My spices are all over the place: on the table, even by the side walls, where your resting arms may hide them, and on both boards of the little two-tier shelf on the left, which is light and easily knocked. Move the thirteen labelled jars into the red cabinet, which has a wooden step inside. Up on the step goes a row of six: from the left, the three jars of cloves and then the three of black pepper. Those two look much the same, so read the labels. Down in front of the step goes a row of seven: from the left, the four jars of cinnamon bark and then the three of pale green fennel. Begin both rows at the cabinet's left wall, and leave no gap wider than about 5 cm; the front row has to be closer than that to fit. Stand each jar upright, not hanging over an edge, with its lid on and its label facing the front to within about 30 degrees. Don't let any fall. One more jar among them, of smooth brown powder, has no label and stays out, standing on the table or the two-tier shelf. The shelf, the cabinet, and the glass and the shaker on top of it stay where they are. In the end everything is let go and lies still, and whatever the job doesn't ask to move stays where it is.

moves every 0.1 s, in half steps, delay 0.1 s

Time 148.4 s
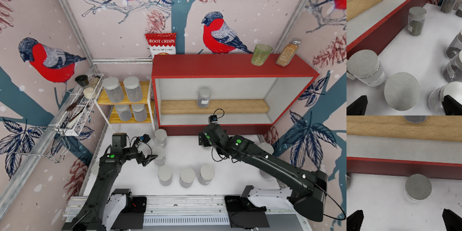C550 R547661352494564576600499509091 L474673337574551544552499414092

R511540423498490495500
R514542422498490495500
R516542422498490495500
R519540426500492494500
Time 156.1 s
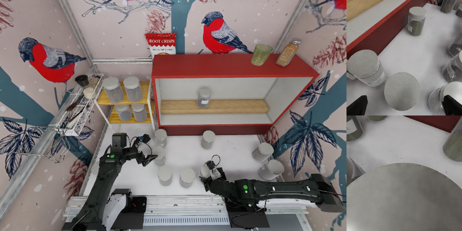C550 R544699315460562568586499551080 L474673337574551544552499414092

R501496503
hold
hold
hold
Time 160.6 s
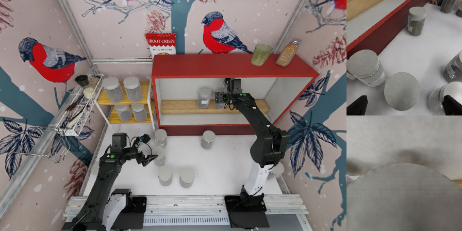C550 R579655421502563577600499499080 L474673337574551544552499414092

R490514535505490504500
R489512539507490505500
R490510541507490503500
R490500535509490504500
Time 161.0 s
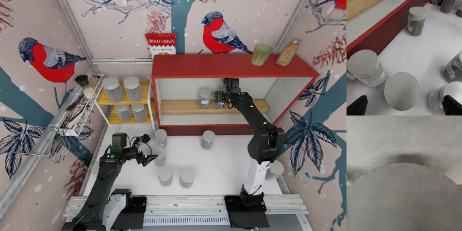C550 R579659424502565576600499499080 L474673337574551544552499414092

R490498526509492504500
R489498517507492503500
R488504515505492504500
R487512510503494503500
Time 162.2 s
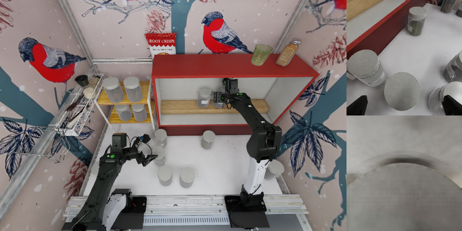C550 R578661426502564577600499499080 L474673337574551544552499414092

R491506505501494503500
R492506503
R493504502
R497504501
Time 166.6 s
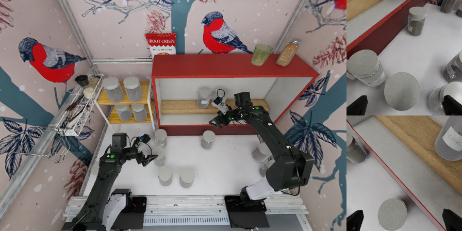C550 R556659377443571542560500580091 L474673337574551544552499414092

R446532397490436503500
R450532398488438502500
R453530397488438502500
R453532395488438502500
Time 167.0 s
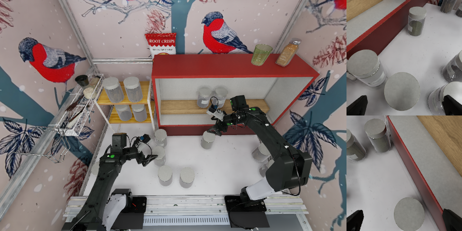C550 R549663366435572525535500594091 L474673337574551544552499414092

R456534394486438503500
R459532393486438503500
R460530394486440503500
R462528395486440503500
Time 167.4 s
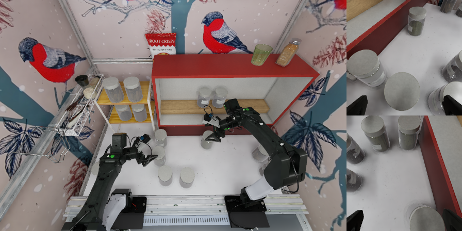C550 R544667357431572507511501599091 L474673337574551544552499414092

R464522395488440504500
R467520399487442506500
R468514401488442504500
R467506403490442504500
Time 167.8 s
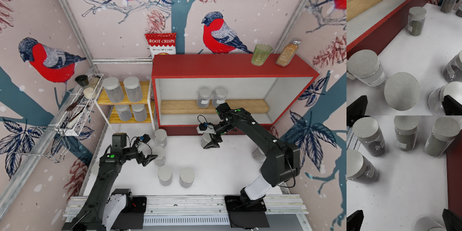C550 R537672346433573485479500598091 L474673337574551544552499414092

R469506404488442504500
R473504405490444504500
R477506405486446503500
R479510406487446501500
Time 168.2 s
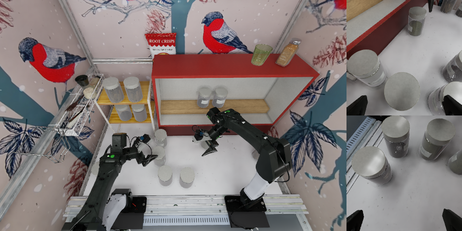C550 R531676336440573467452500588091 L474673337574551544552499414092

R481510406486448499500
R482510409486448497500
R486510415486450497500
R492510424489454496500
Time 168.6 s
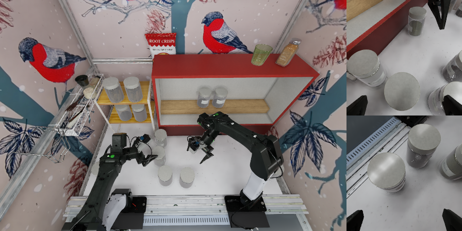C550 R526679328449572454433500574091 L474673337574551544552499414092

R500506435489464496500
R504506446490472494500
R505504455490478494500
R505506459490480494500
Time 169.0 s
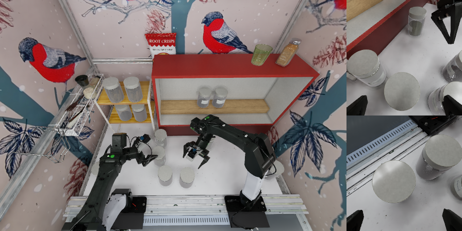C550 R522682322457572446421498561091 L474673337574551544552499414092

R507504462490484494500
R507502466490486492500
R508502469492486493500
R508504469492486493500
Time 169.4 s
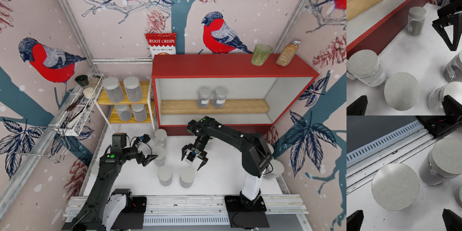C550 R521685319461572443416498554091 L474673337574551544552499414092

R508502469491488494500
R511498472491492494500
R512494475490494492500
R514492475488496491500
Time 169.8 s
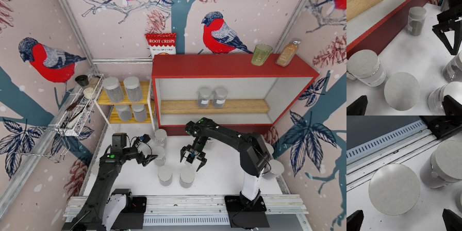C550 R520686319462573442414496551091 L474673337574551544552499414092

R517492474488496491500
R517490474488496491500
R517490474488498491500
R517490474488498491500
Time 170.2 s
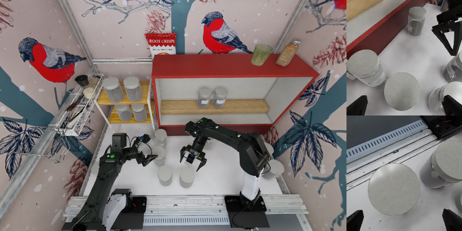C550 R520687319463573442414496550091 L474673337574551544552499414092

R515490478490498492500
R511492483492500493500
R509494488493500495500
R505496493
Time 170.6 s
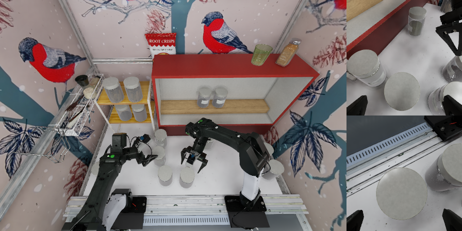C550 R521686316466571439413501549091 L474673337574551544552499414092

hold
hold
hold
hold
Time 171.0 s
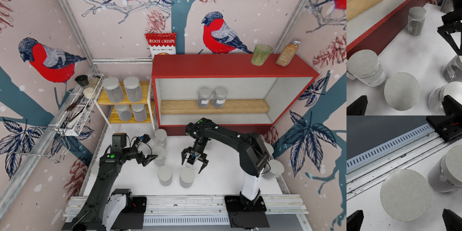C550 R522685315467571438413502549091 L474673337574551544552499414092

R492524499502502501500
R484550496504504501500
R485560490
R483556489
R483542495
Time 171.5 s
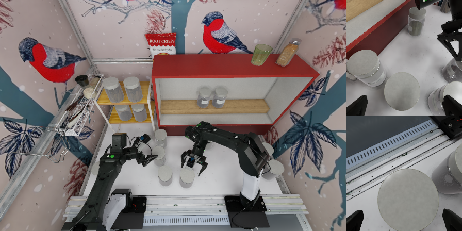C550 R522691313468571438413503549091 L474673337574551544552499414092

R484534498
R486532499
R486530497
R487530495
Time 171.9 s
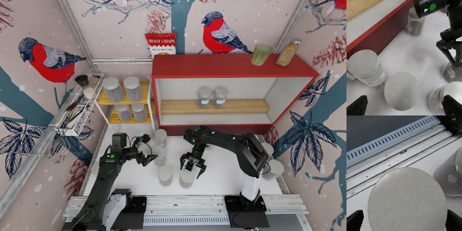C550 R520696312467572439413502549091 L474673337574551544552499414092

R488530493
R488530493
R488530493
R488532493
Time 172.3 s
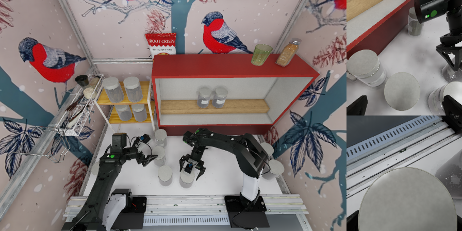C550 R520699311467573440413501549091 L474673337574551544552499414092

R488534491
R488534491
R487534490
R489532489496502500500
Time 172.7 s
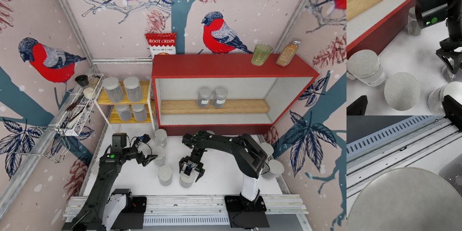C550 R519703309467573440413501549091 L474673337574551544552499414092

R493530486494502500500
R490518492495502502500
R487506499
R487500501498502506500
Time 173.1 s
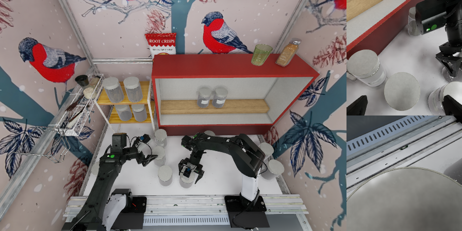C550 R519706308468573439413502548091 L474673337574551544552499414092

R488500502
R488500502499502504494
R488502502499502504494
R488502502499502504488
R489502500499502504488
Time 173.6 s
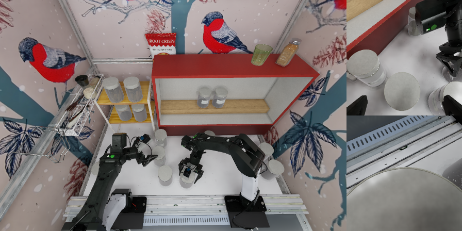C550 R518706308468573439413502549082 L474673337574551544552499414092

R491502501499502504488
R491502501499502504488
R493502502499502504494
R496502500499500502494
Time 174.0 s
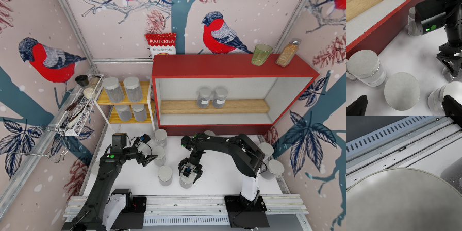C550 R518705308466572439413502549080 L474673337574551544552499414092

R498488499500500500494
R500474500501500498504
R503460499
R507448498
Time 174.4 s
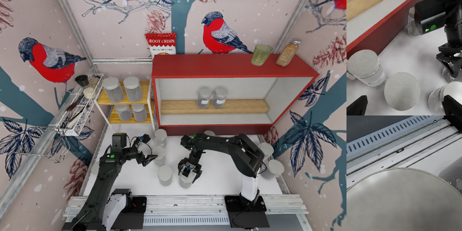C550 R516705309466571439413500549080 L474673337574551544552499414092

R513456494
R514462493
R514470493
R513470494
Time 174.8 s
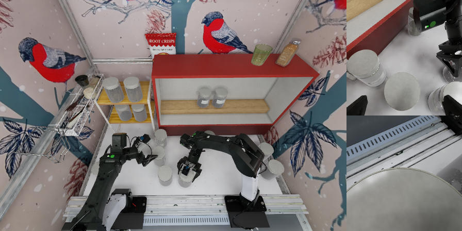C550 R516702309466571438413502549080 L474673337574551544552499414092

R510472496
R510472496
R510476497
R506486500
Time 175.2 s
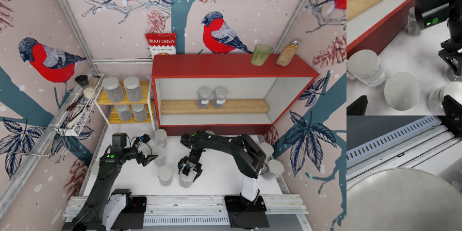C550 R517699308466571438413501549080 L474673337574551544552499414092

R504496501
R504502501
R503504503
R501504503
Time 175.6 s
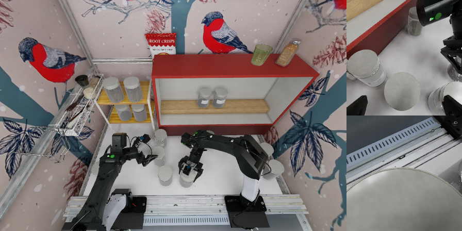C550 R517698308466571438413502549080 L474673337574551544552499414092

R501504503
R501504503
R501504503
hold
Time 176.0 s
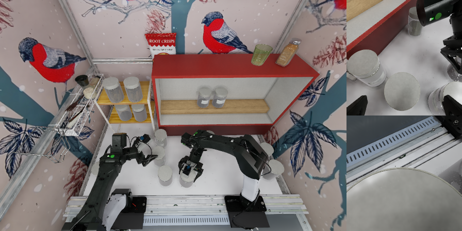C550 R518698308467572439413502549080 L474673337574551544552499414092

hold
R494494510499516502500
R487484523499534502500
R483480532499546502500
R478478539500552506500
R472482543501552509500
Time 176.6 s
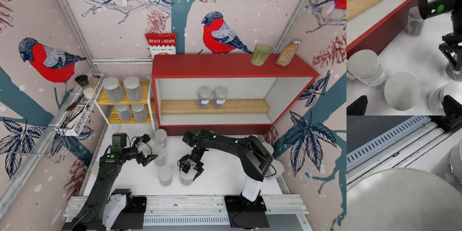C550 R517696312458573446423503564080 L474673337574551544552499414092

R470488544499554508500
R470492548501554509500
R472492554503556510500
R473492558504558510500
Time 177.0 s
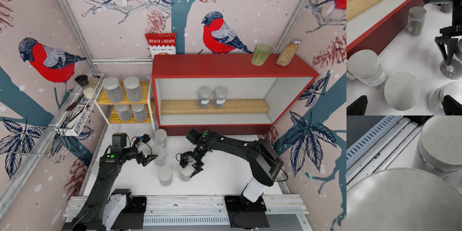C550 R515696316446573459442503581080 L474673337574551544552499414092

R473492562507558509500
R472490564509558510500
R473488567511558511500
R474488565510558513500
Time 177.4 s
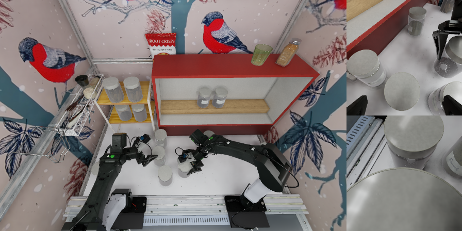C550 R514696322437574475466503594080 L474673337574551544552499414092

R470486564510556513500
R471486562511554515500
R472484560513554516500
R473486552513548516500
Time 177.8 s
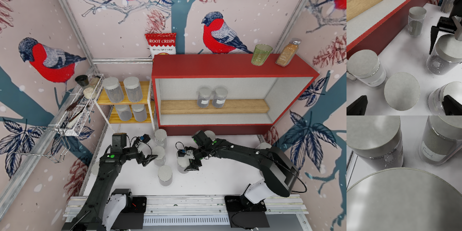C550 R514698328433574494492502600080 L474673337574551544552499414092

R471486546515546517500
R472498543514538514500
R475506535512530513500
R477508532511522511500
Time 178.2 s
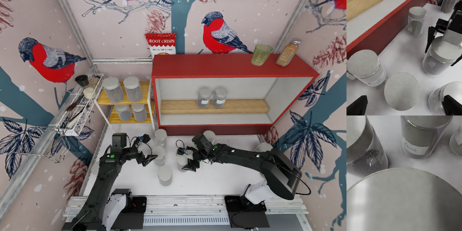C550 R513701331434574507511501599080 L474673337574551544552499414092

R478504528511516511500
R479506520509508510500
R482508512507504509500
R484510509506500507500
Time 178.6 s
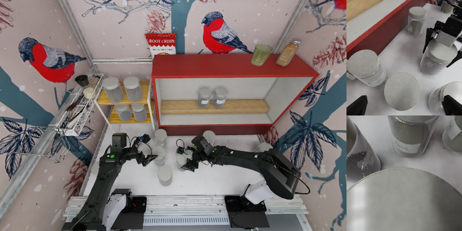C550 R513702332434574510517501599080 L474673337574551544552499414092

R485512505504498506500
R483512504504498506500
R485512500503496508500
R484508502505496509500
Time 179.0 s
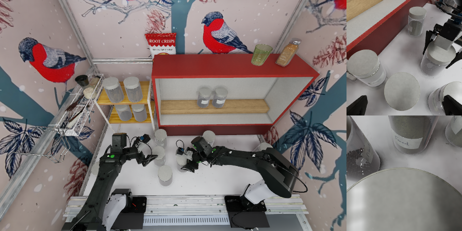C550 R513705332435576509517503598080 L474673337574551544552499414092

R481502503505496509500
R481500505507496509500
R481500503505496509500
R481500503505496509500
R481500503505496509500
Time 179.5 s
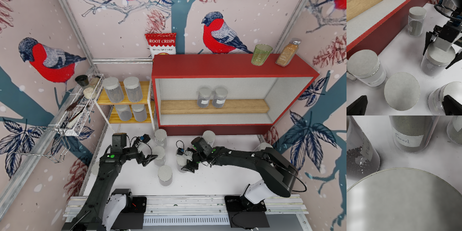C550 R513705332435575509517503598080 L474673337574551544552499414092

R484498502505496509500
R488498502504498506500
R493498502
R497498503
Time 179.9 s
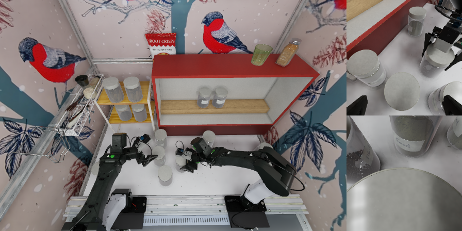C550 R512705332433573509516502599080 L474673337574551544552499414092

hold
hold
hold
hold
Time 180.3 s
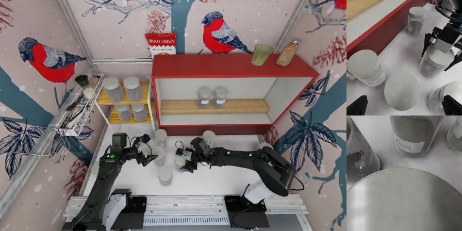C550 R511705332432573510515501599080 L474673337574551544552499414092

R499498502502500501514
R499498502502500501512
R499498502502500501508
hold
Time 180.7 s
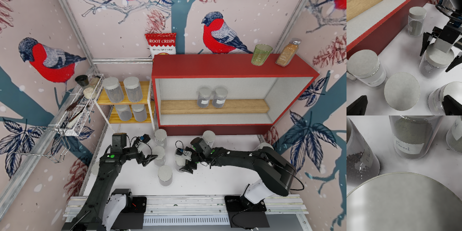C550 R511705332432572510515501599091 L474673337574551544552499414092

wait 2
R519494490497498497500
R534486484493496495500
R542478482495496496500
R540470486
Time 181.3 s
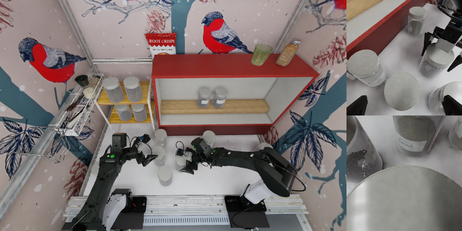C550 R513704331432573508514502599091 L474673337574551544552499414092

R537472487
R536478484495498496500
R540478481493496495500
R542474480491496494500
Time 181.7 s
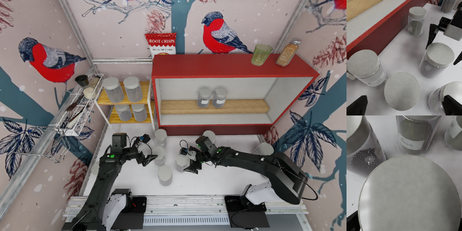C550 R517699330432573508514502599091 L474673337574551544552499414092

R545454484496494499500
R546434486499492502500
R542422487504484506500
R536418486507478509500
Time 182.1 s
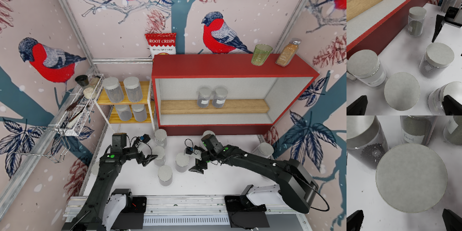C550 R523694328432573506513503599091 L474673337574551544552499414092

R523438485503466510500
R513458484499458508500
R501470486496452511500
R493476484493448512500
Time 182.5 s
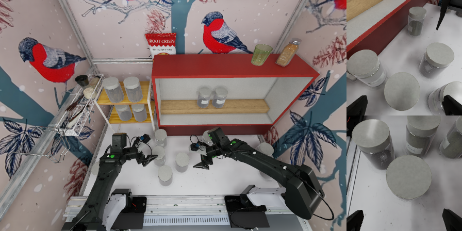C550 R526685329428569499499500600091 L474673337574551544552499414092

R490478483492446514500
R485474483491444516500
R484474485491446518500
R484476485489448517500
